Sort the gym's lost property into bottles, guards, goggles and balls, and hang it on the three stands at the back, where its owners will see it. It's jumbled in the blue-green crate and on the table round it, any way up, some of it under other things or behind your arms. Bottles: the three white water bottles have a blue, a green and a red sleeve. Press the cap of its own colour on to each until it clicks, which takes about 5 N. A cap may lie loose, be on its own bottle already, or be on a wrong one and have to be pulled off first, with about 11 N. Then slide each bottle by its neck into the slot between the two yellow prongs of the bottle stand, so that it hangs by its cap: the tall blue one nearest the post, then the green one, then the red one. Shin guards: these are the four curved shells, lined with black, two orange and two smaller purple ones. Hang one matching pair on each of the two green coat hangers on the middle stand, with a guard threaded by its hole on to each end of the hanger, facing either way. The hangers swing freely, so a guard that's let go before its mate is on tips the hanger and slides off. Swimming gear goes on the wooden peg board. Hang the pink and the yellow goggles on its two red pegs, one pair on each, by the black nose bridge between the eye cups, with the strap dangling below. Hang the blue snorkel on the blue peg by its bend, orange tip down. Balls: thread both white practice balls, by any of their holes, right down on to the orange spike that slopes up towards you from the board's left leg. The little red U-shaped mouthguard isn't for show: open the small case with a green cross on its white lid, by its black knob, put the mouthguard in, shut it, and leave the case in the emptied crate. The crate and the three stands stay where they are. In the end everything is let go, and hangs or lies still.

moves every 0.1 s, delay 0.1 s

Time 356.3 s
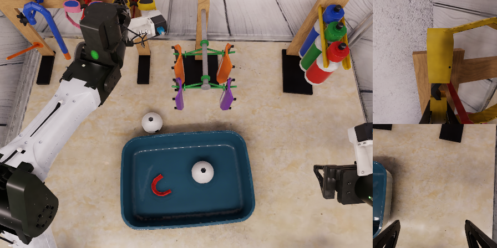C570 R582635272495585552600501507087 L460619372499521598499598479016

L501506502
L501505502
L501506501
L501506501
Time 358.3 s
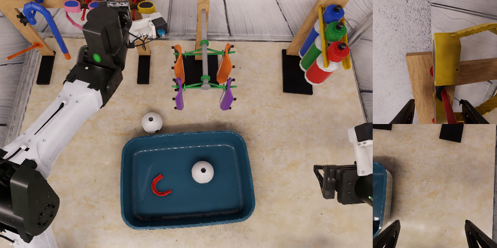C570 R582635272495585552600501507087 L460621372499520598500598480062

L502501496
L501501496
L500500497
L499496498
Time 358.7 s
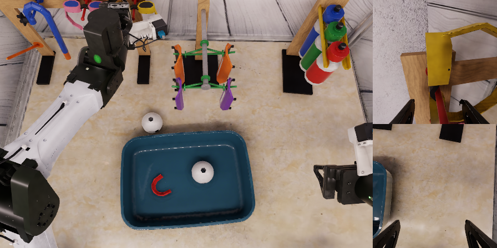C570 R582635272495585552600501507087 L460623372499521598499598479062

L499494498
L499494498
L499494498
L500492489
L500491481
L500486470
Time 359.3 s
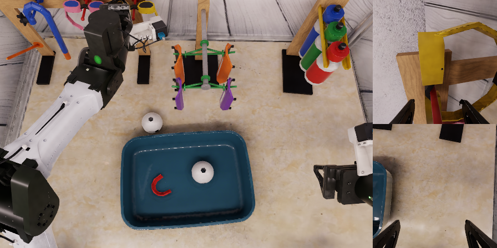C570 R582635272495585552600501507087 L460625371499523597499597477062

L501475464504500499500
L505474460503502497500
L508480459501503495500
L509488462499504495500
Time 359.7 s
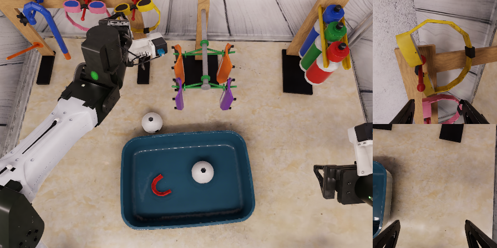C570 R582635272495585552600501507087 L460625360500527596497596473062

L513502465495506494507
L515513466490507493507
L516519469488508493500
L518521467486508492500
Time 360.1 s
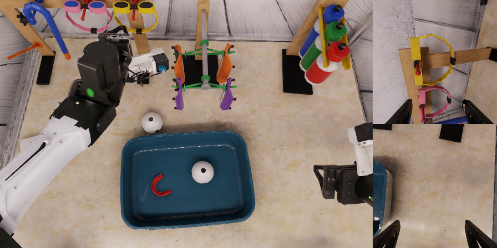C570 R582635272495585552600501507087 L463627349506532594499595468069

L519522465485509491500
L517518468487508491500
L518517466486508490508
L519517463484508490508
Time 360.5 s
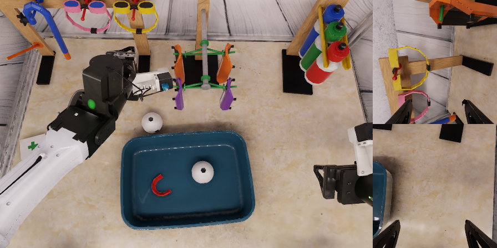C570 R582635272495585552600501507087 L468634339515545588502589454071

L518514466486507491500
L519513462485507490500
L518513459484506489500
L516511461484505490500
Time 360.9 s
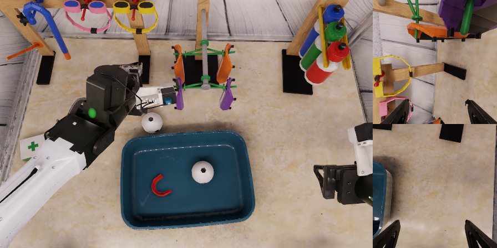C570 R582635272495585552600501507087 L472639329524556580505581442077

L517509459484505490507
L518509457483505489507
L516510459484505490500
L516510456482505490500
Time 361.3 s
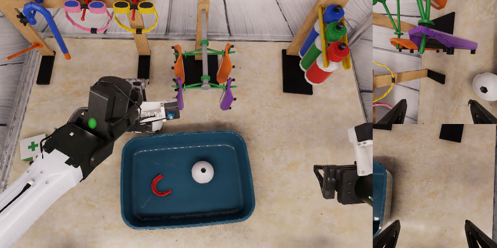C570 R582635272495585552600501507087 L477642318532564569508571430083

L516509455481504490500
L515508458483504491500
L516509456481504490505
L516510454480504489505
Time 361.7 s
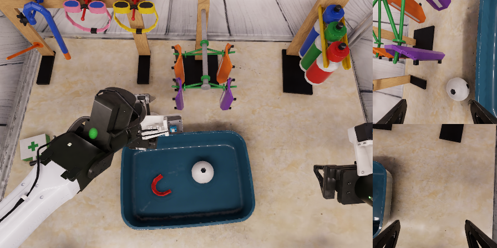C570 R582635272495585552600501507087 L481644306540571557510559420084

L514509460482503491500
L515511458481504491500
L517512456479504490500
L513510464482504492500
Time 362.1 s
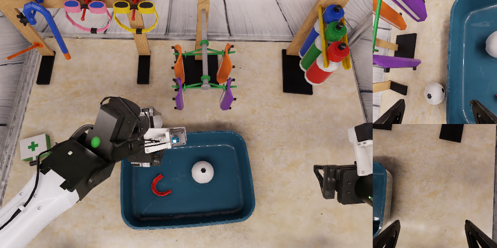C570 R582635272495585552600501507087 L485648296547576544512544411088

L515512462480504491500
L517514461479504490500
L514512467483504492500
L517516466481504492500
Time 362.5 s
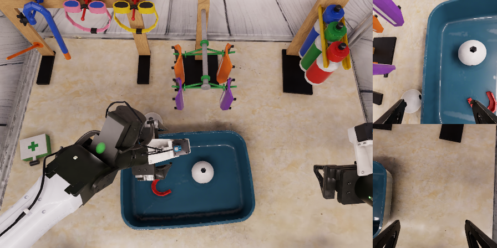C570 R582635272495585552600501507087 L489652286554579529511527404088

L519518469481504492500
L519519471482504492500
L519523478485503494500
L519521487490502496500
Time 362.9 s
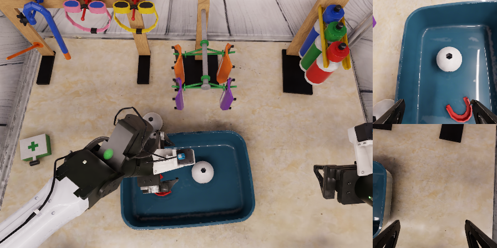C570 R582635272495585552600501507087 L493656278559579515510512401088

L519519492493501496500
L517516495495501497500
L514514496496501497500
L512511497496501497500
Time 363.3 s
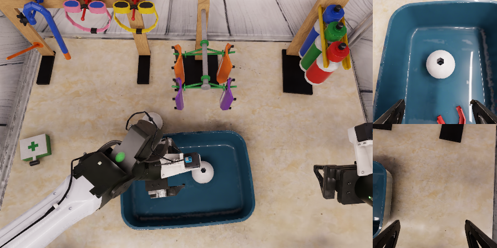C570 R582635272495585552600501507087 L497662275560579510510506401088

L511510497496501497500
L510511496496502498500
L510511495496502498500
L510512494496502499500
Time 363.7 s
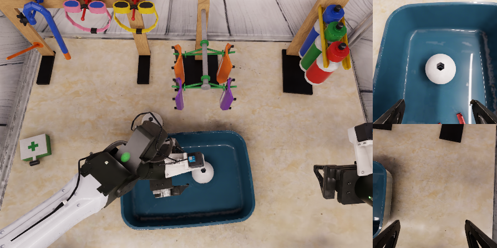C570 R582635272495585552600501507087 L500664275561579510510504401088

L507509495497501499500
L505507495497501499500
L503506496
L503505497
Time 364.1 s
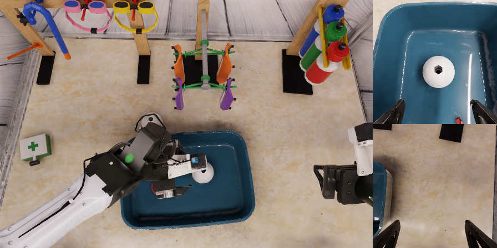C570 R582635272495585552600501507087 L501665275562578509510503401088

L503505496
L503505496
L502505496
L502504497
